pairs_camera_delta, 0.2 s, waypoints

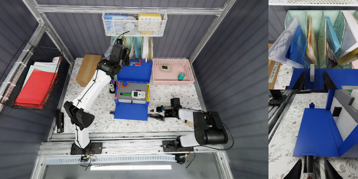R 128 180 820, -92 12 37, 7 -89 45, 39. L -77 -211 722, 5 -51 86, 100 4 -3, 32. Camera 850, 1 -46 -89

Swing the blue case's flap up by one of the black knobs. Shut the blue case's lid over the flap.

R: position x=-3 y=+13 z=+11 rotation rx=-1.8 ry=+1.5 rz=-0.2 grip=+1 | L: position x=-1 y=+0 z=+19 rotation rx=-0.5 ry=-0.4 rz=+0.3 grip=+1
